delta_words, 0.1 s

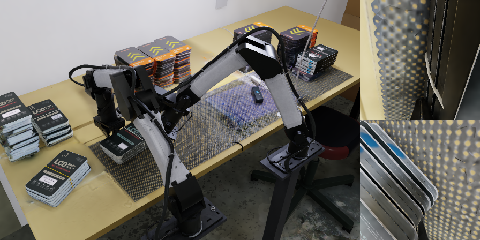R -99 793 893, -46 88 8, 88 47 -10, 0. L -240 798 919, 7 99 -13, 71 -14 -69, 0. Camera 816, 0 61 79, 100 1 0

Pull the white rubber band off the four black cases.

R right 16 up 3 away 4 tipaway 1 ccw 7 tipright 1 L right 12 near 28 ccw 15 tipright 4
